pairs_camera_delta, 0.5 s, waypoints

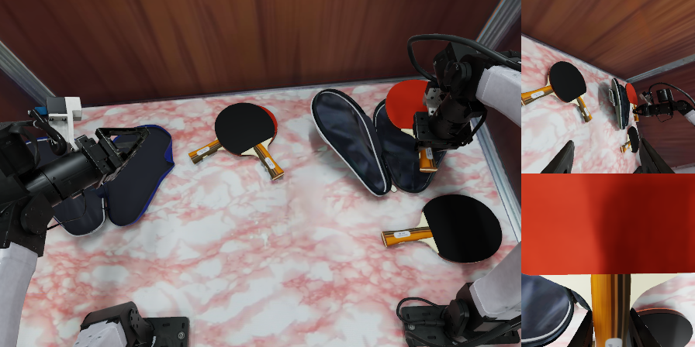R 363 -58 709, 9 39 92, 99 5 -12, 29. L -210 -56 546, 64 -51 58, 52 -26 -81, 57. Camera 729, -9 -44 -89

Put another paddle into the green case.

R: position x=+9 y=+7 z=+19 rotation rx=+0.6 ry=+1.1 rz=+2.3 grip=-29 | L: position x=+0 y=+0 z=+0 grip=-1
